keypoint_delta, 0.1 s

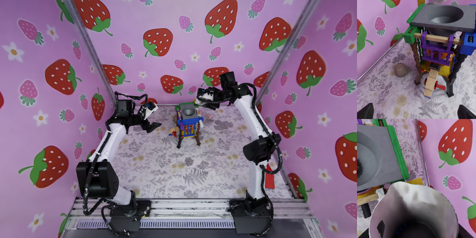R 147 572 616, -54 68 50, 17 -49 86, 70. L -132 615 519, 71 49 51, 50 15 -85, 94. Camera 882, -1 77 64, 100 1 0

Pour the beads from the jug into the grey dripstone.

R492465471520476563509506487 L500500500502500496498499504
